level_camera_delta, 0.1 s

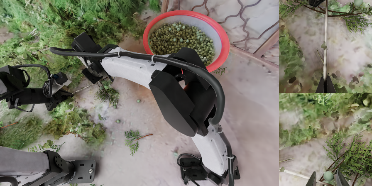R -194 506 322, -42 83 36, 64 0 76, 29. L -297 535 230, 54 77 35, 55 -2 -83, 3. Camera 567, 0 91 41, 100 0 0

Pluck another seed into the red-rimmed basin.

R500505503501500500501 L500500500500500500497
